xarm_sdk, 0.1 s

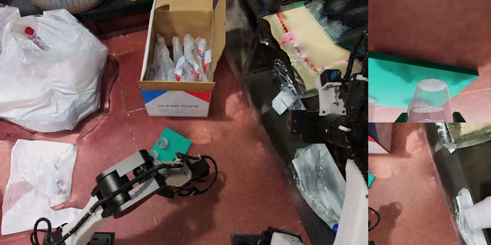R 272 -324 466, 50 -1 -87, 1 -100 1, 94. L 213 55 46, 15 43 -89, -97 25 -3, 37. Camera 17 -36 1055, 39 1 -92, 1 -100 0
right.set_servo_cartesian([272.3, -324.4, 466.4, 179.1, -29.9, 1.3])
right.set_gripper_position(850)
left.set_servo_cartesian([213.0, 55.4, 46.1, -177.8, 26.9, -103.7])
left.set_gripper_position(336)

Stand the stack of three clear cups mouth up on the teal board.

right.set_servo_cartesian([272.2, -324.2, 466.6, 179.1, -29.9, 1.3])
left.set_servo_cartesian([211.3, 57.1, 47.0, -178.5, 27.3, -103.9])
left.set_gripper_position(320)
